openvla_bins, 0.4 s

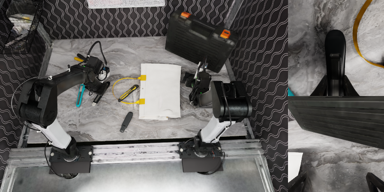R 279 -116 986, 8 -59 80, 98 21 6, 95. L -230 -26 968, 11 29 95, 91 35 -21, 26. Camera 885, -1 -47 -88

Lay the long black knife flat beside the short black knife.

128 128 128 128 128 128 255 127 128 129 127 128 129 37
